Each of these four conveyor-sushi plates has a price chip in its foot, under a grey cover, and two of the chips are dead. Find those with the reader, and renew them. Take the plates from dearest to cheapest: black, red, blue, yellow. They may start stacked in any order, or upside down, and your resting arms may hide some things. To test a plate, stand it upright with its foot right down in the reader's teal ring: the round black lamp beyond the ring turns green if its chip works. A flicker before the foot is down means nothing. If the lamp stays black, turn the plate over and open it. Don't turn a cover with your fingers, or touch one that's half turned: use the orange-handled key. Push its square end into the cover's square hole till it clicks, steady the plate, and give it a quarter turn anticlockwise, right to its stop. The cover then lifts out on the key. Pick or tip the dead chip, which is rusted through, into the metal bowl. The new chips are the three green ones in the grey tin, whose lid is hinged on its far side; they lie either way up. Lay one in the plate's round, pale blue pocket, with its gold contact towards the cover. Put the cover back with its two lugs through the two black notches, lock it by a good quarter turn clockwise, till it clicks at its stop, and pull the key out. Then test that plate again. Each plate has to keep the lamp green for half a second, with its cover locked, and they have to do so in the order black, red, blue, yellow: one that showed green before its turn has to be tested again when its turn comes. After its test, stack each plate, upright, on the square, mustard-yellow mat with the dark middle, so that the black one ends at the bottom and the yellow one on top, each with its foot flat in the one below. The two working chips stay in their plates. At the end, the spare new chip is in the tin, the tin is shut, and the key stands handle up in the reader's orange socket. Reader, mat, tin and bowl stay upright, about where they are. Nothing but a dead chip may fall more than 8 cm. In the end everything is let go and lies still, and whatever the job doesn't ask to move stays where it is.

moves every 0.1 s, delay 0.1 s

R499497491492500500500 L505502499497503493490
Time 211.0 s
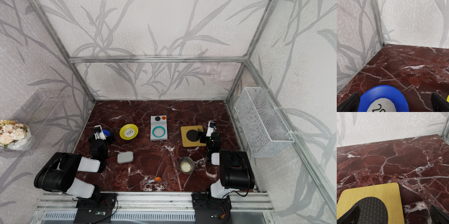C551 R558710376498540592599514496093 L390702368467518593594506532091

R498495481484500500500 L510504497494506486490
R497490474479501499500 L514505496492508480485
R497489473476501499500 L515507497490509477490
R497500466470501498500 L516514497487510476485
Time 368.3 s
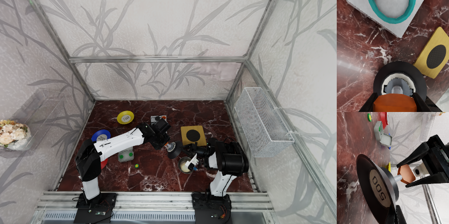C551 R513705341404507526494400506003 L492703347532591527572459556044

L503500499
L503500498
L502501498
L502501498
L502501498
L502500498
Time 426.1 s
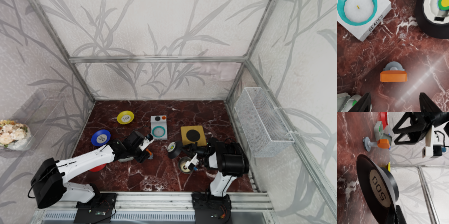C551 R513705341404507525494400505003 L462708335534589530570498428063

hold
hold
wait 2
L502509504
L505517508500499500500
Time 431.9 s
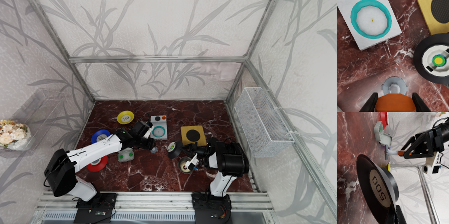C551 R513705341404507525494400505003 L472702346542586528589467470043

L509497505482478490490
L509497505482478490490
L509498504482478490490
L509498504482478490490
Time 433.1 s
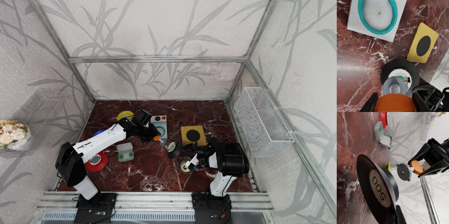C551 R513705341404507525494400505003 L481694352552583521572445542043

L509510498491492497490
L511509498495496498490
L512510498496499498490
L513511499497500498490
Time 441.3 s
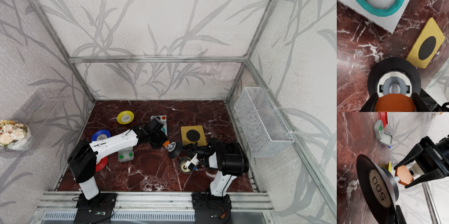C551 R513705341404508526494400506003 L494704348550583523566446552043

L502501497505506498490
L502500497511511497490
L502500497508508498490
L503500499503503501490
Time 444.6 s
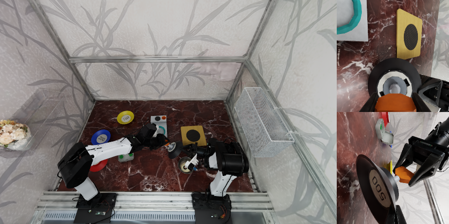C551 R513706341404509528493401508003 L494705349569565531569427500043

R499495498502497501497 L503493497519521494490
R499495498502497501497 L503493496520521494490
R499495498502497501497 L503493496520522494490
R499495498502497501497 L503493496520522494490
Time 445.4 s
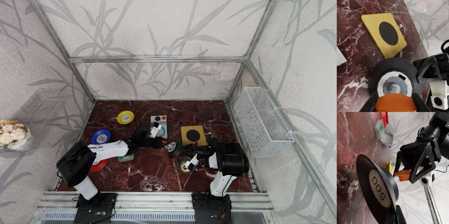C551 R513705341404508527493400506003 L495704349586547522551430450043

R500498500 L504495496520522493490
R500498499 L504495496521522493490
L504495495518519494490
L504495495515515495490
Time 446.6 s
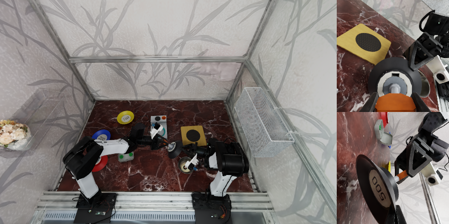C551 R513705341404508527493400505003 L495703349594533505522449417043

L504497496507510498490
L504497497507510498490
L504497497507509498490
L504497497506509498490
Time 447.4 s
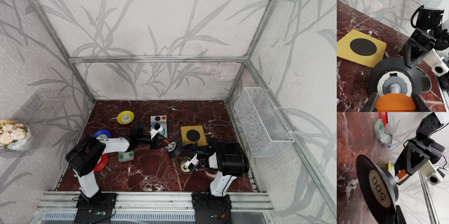C551 R513705341404508527493400504003 L495703349596530499513456411044

hold
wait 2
L501499499498499501490
L501498498496497502490
L502497497494496502490
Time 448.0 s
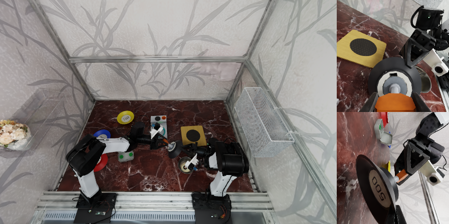C551 R513705341404508527493400505003 L495703349596530499513455412044

L502496496492495503490
L502496496494495503490
L502496496495496503490
L501495497497497502490
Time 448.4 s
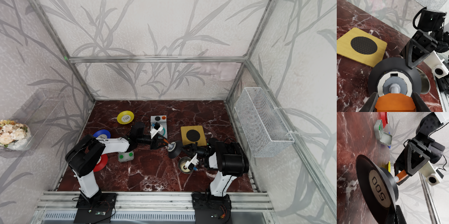C551 R513705341404507527494400506003 L495703349595531501516451414044

L500495499497498502490
L498493500498498502490
L496492500
L495490501
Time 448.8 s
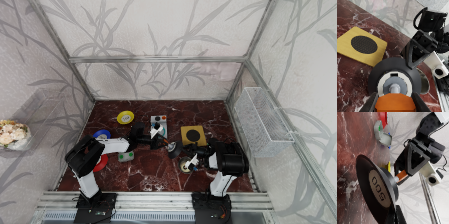C551 R513704341404507525494400506003 L495703349595531500517451415044

L494489502
R500501502 L490486503
R501502503 L487483505
R501502504 L482477507
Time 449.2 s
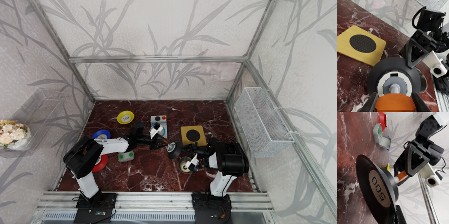C551 R512704339403506522495400505004 L494702347595532499517450415044

R502503504500503499497 L478472508
R503504506499504498497 L481474510
R505506507498506498497 L484476511501497499490
R507507508497507498497 L486478513502497498490
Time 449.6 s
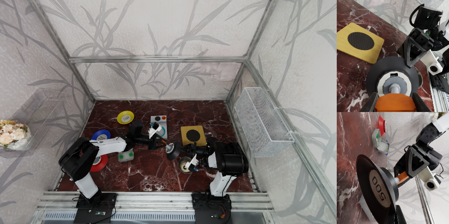C551 R511702338402505519495400501004 L492700346594533497516448416044

R507509508496507498497 L487481512502497499490
R507509508495507498497 L487481513502496499490
R507509508495507498497 L487481513502496499490
R507509509495508498497 L487481513502496499490
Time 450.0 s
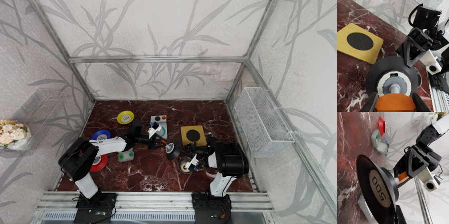C551 R511702338402505518495400501003 L492700346594533497515448416044

R507509509495508498497 L487481513502496499490
R507509509495508498497 L487481514502496499490
R507509509495508498497 L490484512502494499490
R507509509495508498497 L494488510502493499490
R507509508495507498497 L497492508502491499490
R506509508495507499497 L500495506502490499490
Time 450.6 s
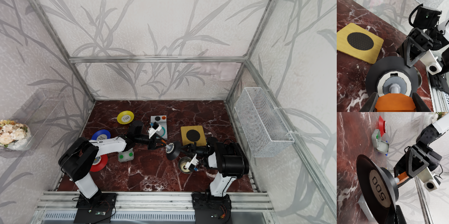C551 R512703339402506521495400503003 L492700346594533499517449416044

R504506505498504499497 L502497504501490499490
R499503499 L506496504502490499490
R498500497 L503493506502492499490
R497499496 L501493506501494499490
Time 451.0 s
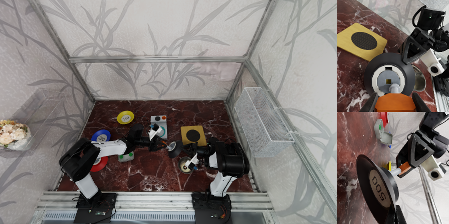C551 R514705342404508528493400507003 L494702346594533505522450416044

R497498495501497501497 L498491504501495499490
R497498495501497501497 L494490504501495500490
R497498496501497501497 L492489504501494500490
R497497496501497501497 L490487504501494500490
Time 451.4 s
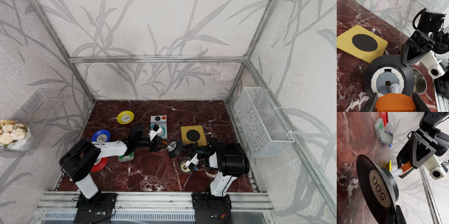C551 R513705342404508527493400506003 L494702346594532506522450416044

R498498497 L488486505501494500490
R499499498 L487484507501494500490
L483480510501494500490
L480477511501494500490
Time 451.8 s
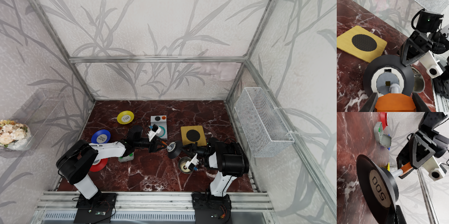C551 R513704341403507524494400505003 L492699344595532507523450416044

L481481511501494500490
L485486509500495500490
L490492506500497501490
L491494505499497501490
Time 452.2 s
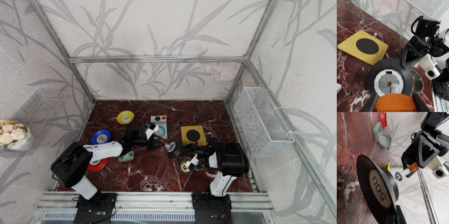C551 R513704341403507524494400505003 L490697346595531509524451416044

L491493506500497501490
L491492507500497500490
L493491506501497500490
L496492504
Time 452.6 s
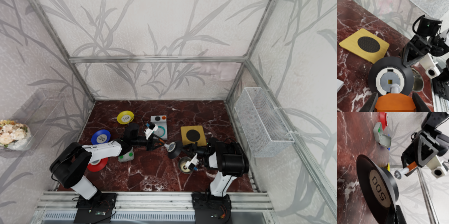C551 R513704341403507524494400505004 L488696347594532510526450417044

L499496502
L499499502
L500500503
L500500503
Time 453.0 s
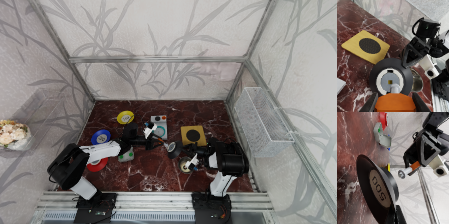C551 R513704340403507524494400506004 L488695347594532511526450417044

L500499502
L500499502
L500499502
L500499502
L501499502
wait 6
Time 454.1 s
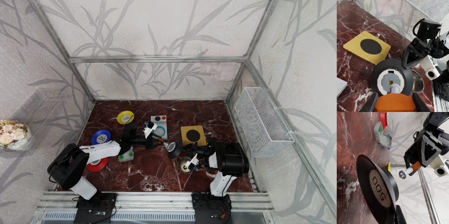C551 R513705341403507525494400506004 L488695347594532512527451417044

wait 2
R498496504492501501497 L486501501498494503490
R496493507484502501497 L472501502497488506490
R494489512479503502497 L458500502495483509490
R493486516478503502497 L451503499493480511490
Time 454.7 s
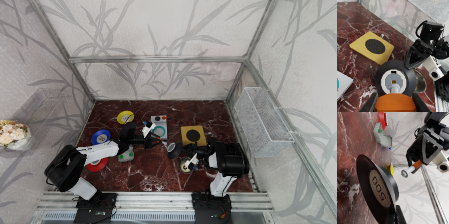C551 R512704342404509525495402517004 L482692349592534520535452419044

R495490513481503502497 L460509497492484510490
R494493513479503502497 L459517496490483511490
R493493514478504502497 L456521496488481512490
R493491514482503502497 L461520495489484511490
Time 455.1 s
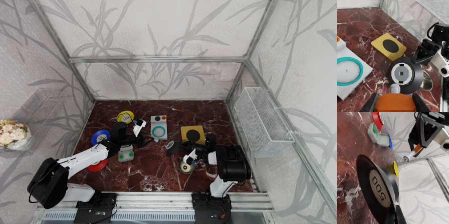C551 R510703345404513525498408538004 L470691350584542534553454428044

R495490513482505502497 L459516496490483511490
R496491512481506501497 L456517496489482512490
R496491510484505501497 L460517495489484511490
R495490511484506501497 L458516494489483511490
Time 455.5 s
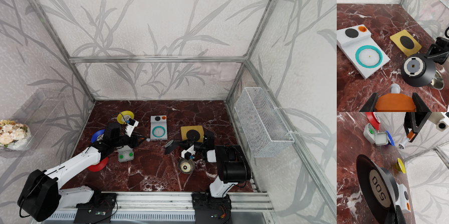C551 R509702348405517527501417555004 L458690352573551546568457441044

R495491512482506501497 L456515494488483511490
R496491510485505501497 L460513495489484510490
R496489512484506501497 L458509496490484510490
R495489512483506501497 L457506497490483511490
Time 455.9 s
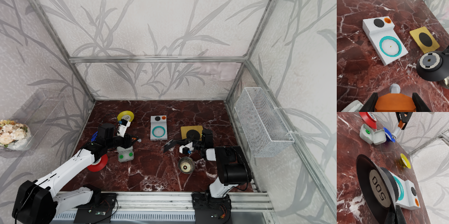C551 R507703351407523529505430571004 L444693351558563553582461458044

R495489511485505501497 L462504497492485510490
R495488512484506501497 L460504496492484510490
R495489513483506501497 L457506495491483511490
R494488511485505501497 L460506495491485510490
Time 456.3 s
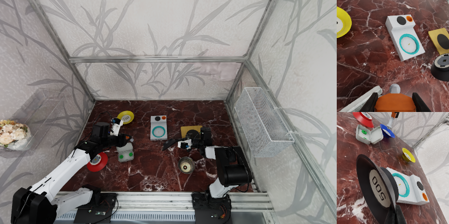C551 R506703354409528530509443581003 L433693352544570557590466472044

R494488512484506501497 L458504496490485510490
R494489512483506501497 L456504495490484511490
R494489512485506501497 L461505494490486510490
R494489513484506502497 L460508493489486511490
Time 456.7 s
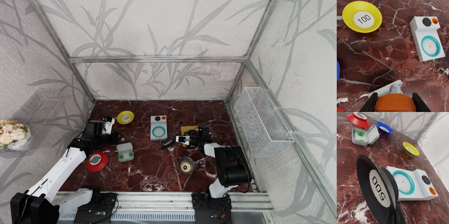C551 R505703357410533530514458589003 L420691353528576559596473489044

R493491513482506502497 L457511493487486512490
R494492512484505502497 L461510494488487511490
R493493514482506501497 L462509493489487511490
R492495514478507501497 L462508492489487511490
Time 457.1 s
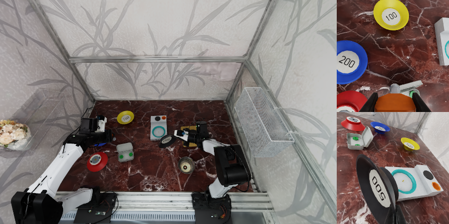C551 R503702360412537529520473594003 L409691354513582555598482504044

R491495516476507501497 L472507492491490508490
R490495516474508502497 L483507493493494505490
R491496515473508502497 L493507492495498503490
R491496514472509502497 L496507493495499502490
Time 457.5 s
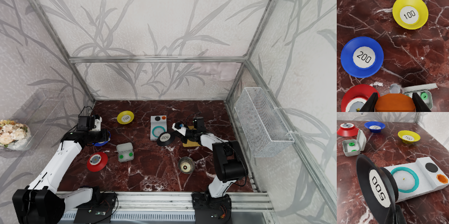C551 R501702365414544526528497596003 L403692353504585552599488512044

R491495514472509502497 L496506494496499501490
R491495513473508502497 L497506494496499501490
R491495512473508502497 L498505495497499501490
R491496511472508501497 L499504497
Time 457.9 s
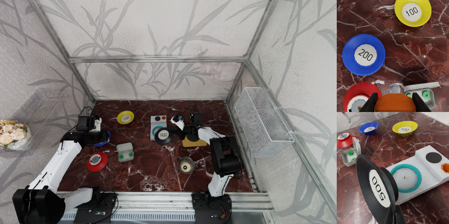C551 R499703370416549521536523590003 L402692352503586550599489513044

R491496510472508501497 L500502498
R491496510472508502497 L500502499
R492497509472508502497
R492497508472508502497
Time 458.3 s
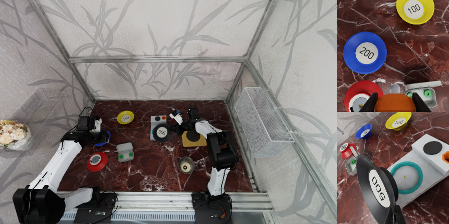C551 R497704375417554515544547577003 L402693352502587549599490513044

R492497507472508502497
R491496506472508502497
R490498507473509501497
R489499508473509499497
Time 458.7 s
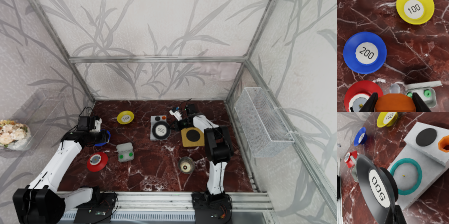C551 R495706378418557507551565557003 L402693352502587549599490513044

R490501508474510497497
R490503509474510496497
R494501504481508497497
R495502503482507497497
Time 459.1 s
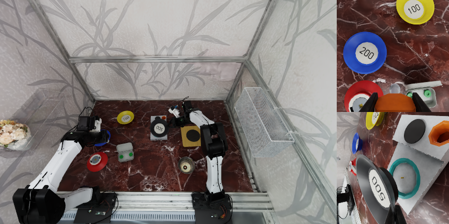C551 R493709382421562501558574534003 L402693352502587549599490513044

R496502501483507497497
R494501504485506497497
R495499502489504499497
R495499501490504499497
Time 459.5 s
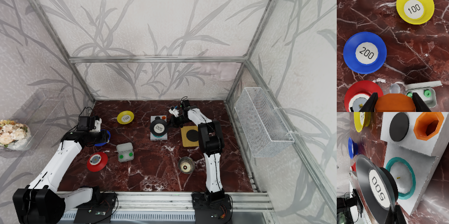C551 R492711383424565497563575518003 L402693352502587549599490513044

R496500501489504499497
R495501503488505498497
R495501503489504498497
R495499501492503499497
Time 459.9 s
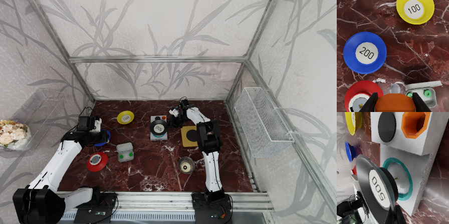C551 R492714384426567493566575505003 L402693352502587549599490513044

R496496499495501500497
R497493499
R496492501
R496493502
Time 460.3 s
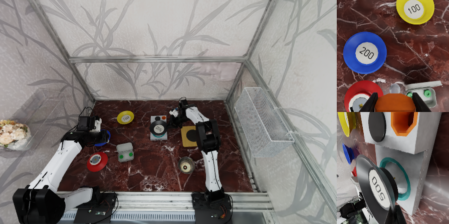C551 R492714383426567492567574502003 L402693352502587549599490513044

R496494502
R496495501
R497496499
R498497499
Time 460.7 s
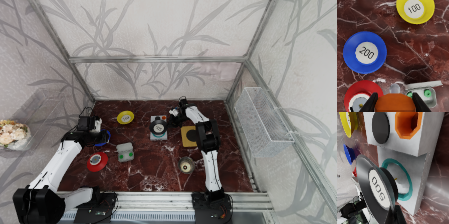C551 R492713384426567492567574502003 L402693352502587549599490513044

R498498499
R499498500
R499498500
R499498500
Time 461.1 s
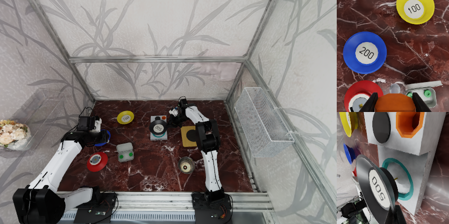C551 R491713384426567492567574502003 L402693352502587549599490513044

hold
hold
hold
hold
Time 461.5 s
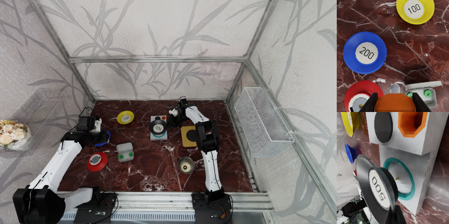C551 R491713383426566491566575502003 L402693352502587549599490513044

hold
R501505500
R501509500501500499497
R502514500501500498497
R503518499
R503520498
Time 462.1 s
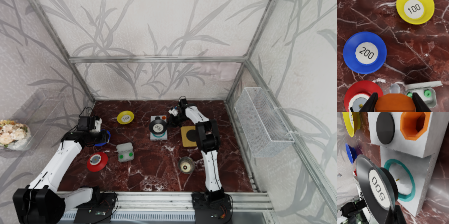C551 R491713384425566492566575504003 L402693352502587549599490513044

R503520497500501497497
R503518498
R503516498
R502514500
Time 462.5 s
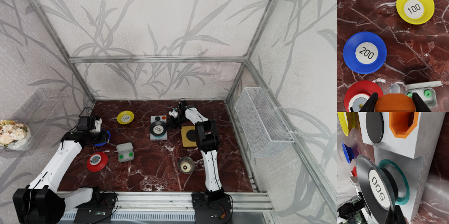C551 R491717383425566492566575504003 L402693352502587549599490513044

R502515500
R502516499500501497497
R502518497499501497497
R502516497499501497497
